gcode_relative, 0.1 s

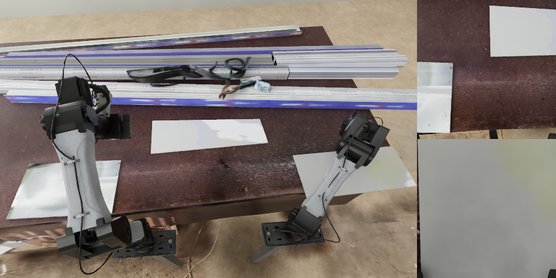R 310 -638 23, -17 -49 -85, -98 3 18, 92. L 276 303 395, 49 -1 -87, 0 -100 1, 92. Camera -142 37 970, 53 -3 -84, -7 -100 -1

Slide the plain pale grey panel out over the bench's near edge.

T1 G91 G1 X-3.1 Y0.2 Z-0.4
